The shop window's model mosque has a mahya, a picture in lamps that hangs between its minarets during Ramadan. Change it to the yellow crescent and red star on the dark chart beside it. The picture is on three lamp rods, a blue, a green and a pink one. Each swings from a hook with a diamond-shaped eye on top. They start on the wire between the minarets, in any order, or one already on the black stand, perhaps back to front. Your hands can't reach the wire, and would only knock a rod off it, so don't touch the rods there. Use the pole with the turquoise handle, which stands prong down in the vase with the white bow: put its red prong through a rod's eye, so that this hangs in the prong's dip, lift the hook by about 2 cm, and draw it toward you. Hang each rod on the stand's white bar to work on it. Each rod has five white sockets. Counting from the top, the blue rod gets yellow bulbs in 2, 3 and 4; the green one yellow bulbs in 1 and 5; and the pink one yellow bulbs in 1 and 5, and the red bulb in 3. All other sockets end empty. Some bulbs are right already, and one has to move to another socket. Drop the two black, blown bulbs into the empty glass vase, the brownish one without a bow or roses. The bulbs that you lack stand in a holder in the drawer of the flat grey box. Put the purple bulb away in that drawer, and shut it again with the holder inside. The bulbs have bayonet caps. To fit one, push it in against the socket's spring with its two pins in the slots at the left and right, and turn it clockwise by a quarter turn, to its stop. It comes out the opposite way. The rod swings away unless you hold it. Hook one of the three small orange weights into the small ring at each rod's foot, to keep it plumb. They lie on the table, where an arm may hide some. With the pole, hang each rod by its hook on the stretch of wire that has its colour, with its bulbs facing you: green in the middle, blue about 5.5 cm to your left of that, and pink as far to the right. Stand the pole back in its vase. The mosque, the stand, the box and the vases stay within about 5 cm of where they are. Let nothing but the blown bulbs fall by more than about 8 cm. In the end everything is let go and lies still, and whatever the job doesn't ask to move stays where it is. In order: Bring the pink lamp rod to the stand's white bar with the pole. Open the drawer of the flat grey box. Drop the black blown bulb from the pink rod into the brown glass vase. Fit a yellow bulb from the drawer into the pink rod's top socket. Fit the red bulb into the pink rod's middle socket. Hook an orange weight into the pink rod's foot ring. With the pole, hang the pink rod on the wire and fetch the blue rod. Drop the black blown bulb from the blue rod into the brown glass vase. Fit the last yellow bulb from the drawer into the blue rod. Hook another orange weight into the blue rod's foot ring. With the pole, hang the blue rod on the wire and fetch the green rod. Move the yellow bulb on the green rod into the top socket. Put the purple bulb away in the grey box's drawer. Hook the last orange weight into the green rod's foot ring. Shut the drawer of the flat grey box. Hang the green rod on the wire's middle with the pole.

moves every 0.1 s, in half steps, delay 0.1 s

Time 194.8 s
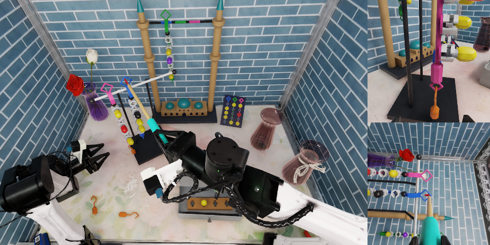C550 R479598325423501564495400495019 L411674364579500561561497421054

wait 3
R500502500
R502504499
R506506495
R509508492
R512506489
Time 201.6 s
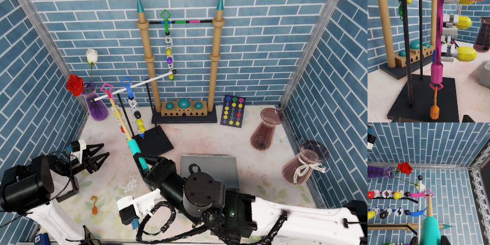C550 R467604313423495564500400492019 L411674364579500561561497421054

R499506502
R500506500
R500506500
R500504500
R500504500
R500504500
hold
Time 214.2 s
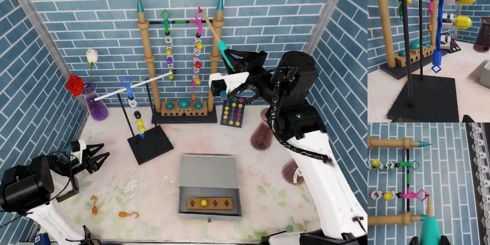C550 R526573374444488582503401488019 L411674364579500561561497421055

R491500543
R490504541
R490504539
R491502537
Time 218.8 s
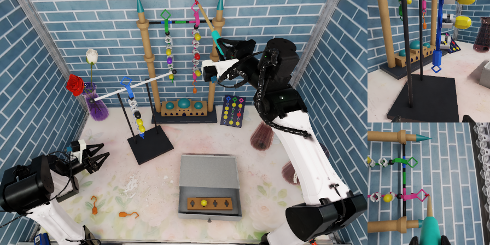C550 R523572387445487582503401487019 L411674364579500561561497421055

R496506528
R496508528
R498508520
R498506514
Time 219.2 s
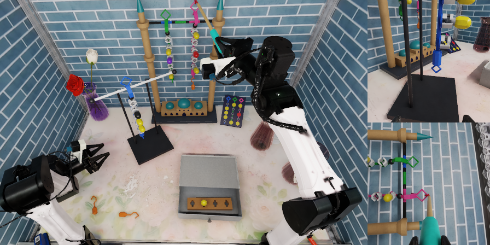C550 R522573391445487582504401487019 L411674364579500561561497421055

R500506508
R498506506498500499490
R498510506
R498514506496500499490
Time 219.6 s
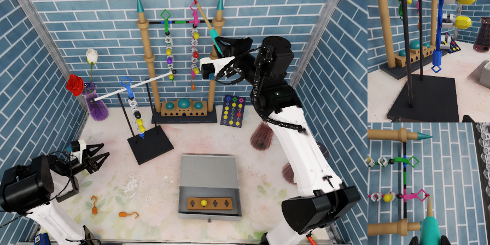C550 R522573391445487582504401487019 L411674364579500561561497421055

R503518505
R503522503494500498490
R503526503492500498490
R502528501492500498490
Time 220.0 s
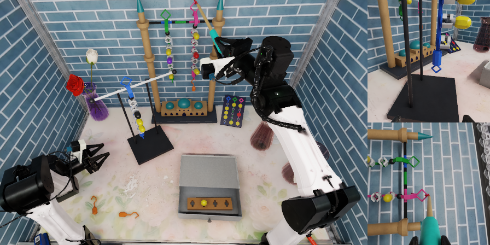C550 R522573391445487582503401487019 L411674364579500561561497421055

R501530496492500498490
R500530494490498497490
R502524488492498498490
R501520484492498498490
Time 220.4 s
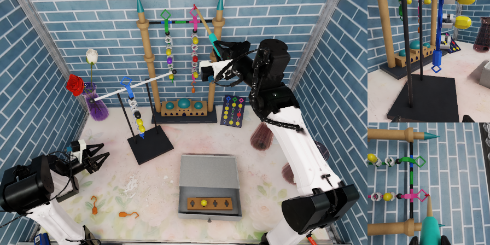C550 R522577392445490583502401489019 L411674364579500561561497421055

R499522483492498498490
R500522485492498498490
R502520488492498500490
R501518490492498500490
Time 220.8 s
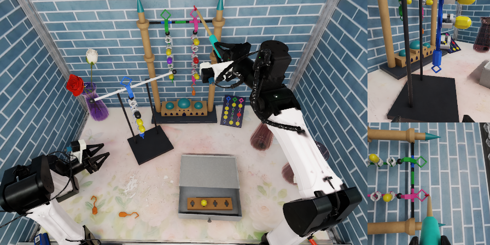C550 R522577391445490583502401489019 L411674364579500561561497421055

R500520492492498500490
R500518492492498500490
R500520492492498500490
R500518494492498500490
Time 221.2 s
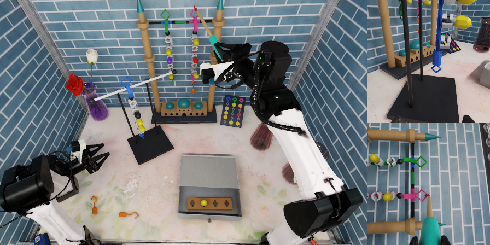C550 R522577390445490583502401489019 L411674364579500561561497421055

R499518498494498500490
R498516501494498500490
R497516503494500500490
R497514503
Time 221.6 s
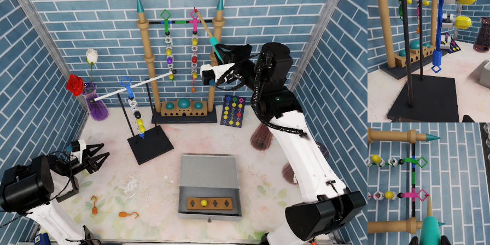C550 R522578389445490583502401490019 L411674364579500561561497421055

R499514504
R499514504
R499510504
R499508504
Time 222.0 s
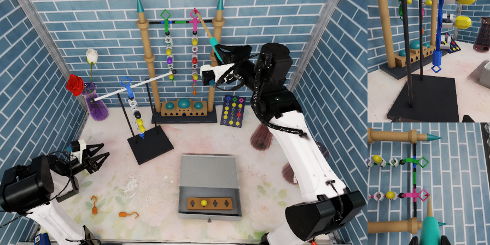C550 R522578389445491583502400491019 L411674364579500561561497421055

R499508504
R499506502
R499504502
hold
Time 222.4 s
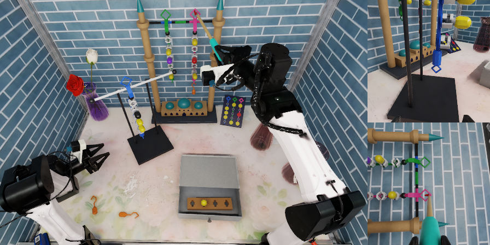C550 R522579389444492583502400492019 L411674364579500561561497421055

hold
hold
hold
hold
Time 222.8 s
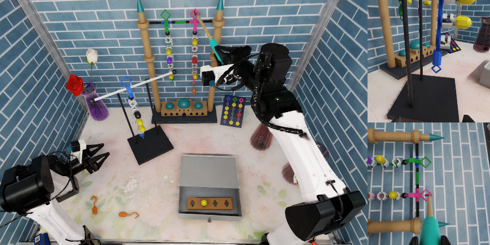C550 R522579389444492583502400492019 L411674364579500561561497421055

R500502500
R501502498
R500504494
R501504490
R503500484500500500490
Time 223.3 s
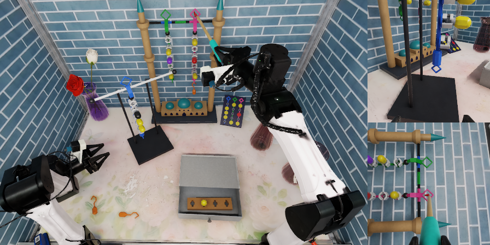C550 R522580390444493583502400493019 L411674364579500561561497421055

R504494478
R505496476
R505498476
R504498478
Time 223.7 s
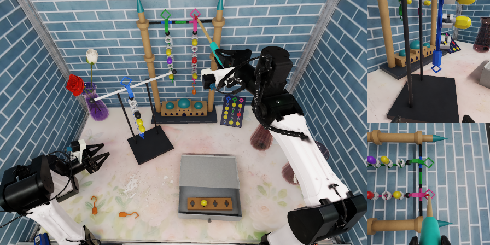C550 R523581387444494583501400494019 L411674364579500561561497421055

R504496480500500500490
R503494482
R503494484
R502498488
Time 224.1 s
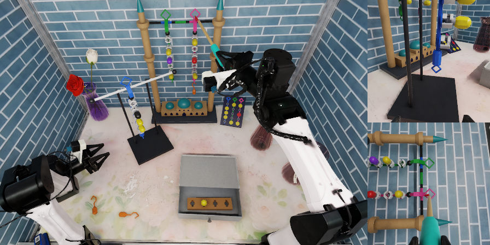C550 R523581385444494583501400494019 L411674364579500561561497421055

R500500492
R499500496
hold
R499500496
R499500496
hold
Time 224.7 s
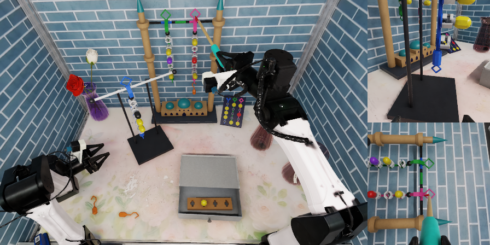C550 R523581384444494583501400494019 L411674364579500561561497421055

R501498498
R502498499
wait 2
R506500481 L519502512500504500500
R511502464 L541504525498508499500
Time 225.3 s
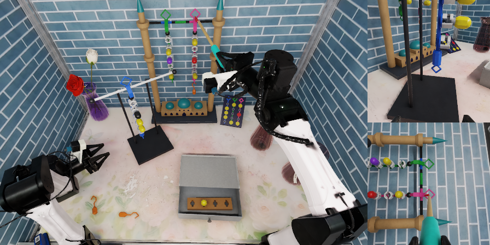C550 R523581384444494583501400494019 L411674364579500561561497421055

R519500445502502501490 L556504536498512499500
R524494436504504499490 L564506543498514499500
R532502430504508501490 L557506540498514499500
R537514432502512501490 L552506537499512502500
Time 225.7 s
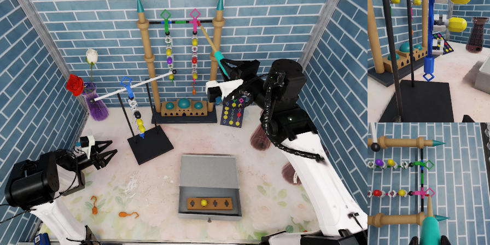C550 R526582374444494583501400493019 L420674368584500554554497416055

R535520448499512502490 L539504529499510502500
R537520453498512506490 L530504524500506500500
R541526454494512506490 L523506520500504500500
R541530456491512508490 L519506518500504500500
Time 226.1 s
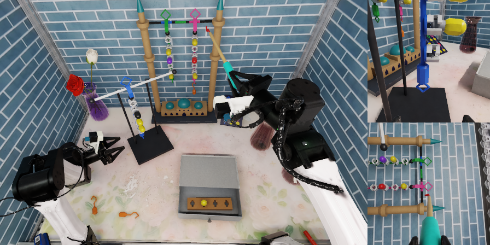C550 R530584362448492585503400493019 L427674372587501549549497413055

R555524462487516517490 L512500514
R563522471482520524490 L507498511
R572526491476524530490 L502502507
R574526506471524535490 L502502507
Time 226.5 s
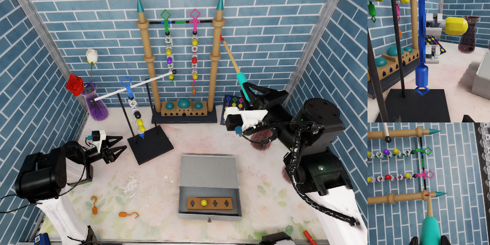C550 R539585352455491589510401496019 L429674373588501547547498412055

R576526513467526540490 L502504507
R575528514466526542490 L502504507
R572518505471524546490 L502502507
R570506496476526545490 L503500505
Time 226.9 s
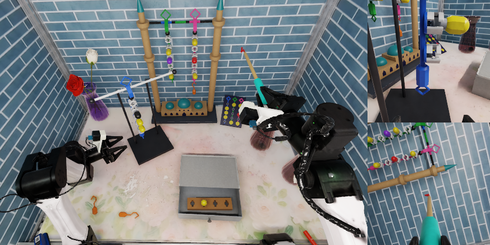C550 R550590353469498595529404507019 L429675374588501547547497412055

R569498487482526547490
R567496485484526547490
R568500483484526547490
R565502484484526547490
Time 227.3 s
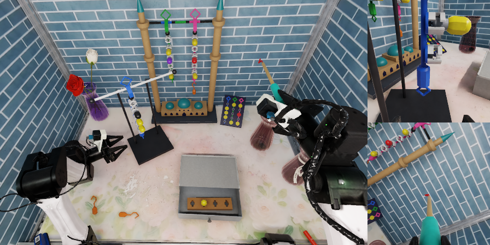C550 R561591350483502598550414510019 L429674374588501548548497412055

R562504483485526548490
R560504481487526548490
R559504476489528549490
R558502474492528548490
